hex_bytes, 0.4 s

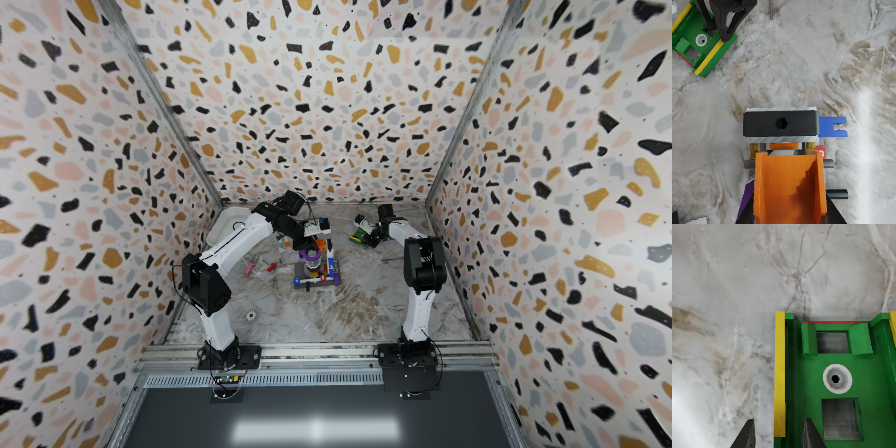R 141 830 593, -42 85 32, 61 0 79, 29. L -69 681 464, 58 81 6, 11 -1 -99, 33. Camera 898, 1 77 64, 100 -1 0

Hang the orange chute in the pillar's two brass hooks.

800800800800800800AD88057FE7FF800800800FFF
